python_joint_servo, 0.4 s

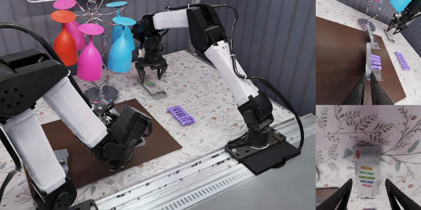R joints 12 140 124 -68 2 16, 492 -203 37, 11 -1 -99, -6 -100 0, 70. L joints -78 81 16 23 -49 -60, 181 66 61, 84 -32 -44, -13 -91 40, 10. Camera -498 322 621, 74 -42 -54, -49 -87 0
right.servo_j([0.218, 2.451, 2.166, -1.180, 0.039, 0.283])
right.gripper.move(0.070)
left.servo_j([-1.359, 1.418, 0.277, 0.394, -0.850, -1.056])
left.gripper.move(0.010)

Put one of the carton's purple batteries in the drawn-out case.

right.servo_j([0.248, 2.191, 1.789, -1.024, 0.050, 0.321])
left.gripper.move(0.005)
